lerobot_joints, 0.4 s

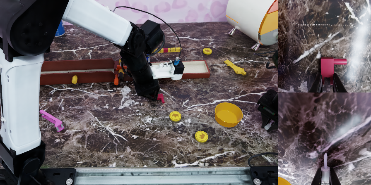R joints -2 68 27 -46 -3 48, 155 -298 14, 4 5 -100, -76 -65 -6, 11. L joints -43 111 69 -31 11 36, 276 12 16, 6 -32 -95, -98 -18 0, 18. Camera -219 45 540, 70 1 -72, 0 -100 -2
{"right_j1.pos": -1.9, "right_j2.pos": 67.5, "right_j3.pos": 26.7, "right_j4.pos": -46.4, "right_j5.pos": -3.5, "right_j6.pos": 47.6, "right_grip.pos": 11, "left_j1.pos": -42.5, "left_j2.pos": 111.4, "left_j3.pos": 68.6, "left_j4.pos": -30.9, "left_j5.pos": 11.2, "left_j6.pos": 36.4, "left_grip.pos": 19}

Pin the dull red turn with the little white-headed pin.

{"right_j1.pos": -1.9, "right_j2.pos": 67.4, "right_j3.pos": 26.4, "right_j4.pos": -45.9, "right_j5.pos": -3.5, "right_j6.pos": 47.6, "right_grip.pos": 0, "left_j1.pos": -42.5, "left_j2.pos": 111.4, "left_j3.pos": 68.6, "left_j4.pos": -30.9, "left_j5.pos": 11.2, "left_j6.pos": 36.4, "left_grip.pos": 13}
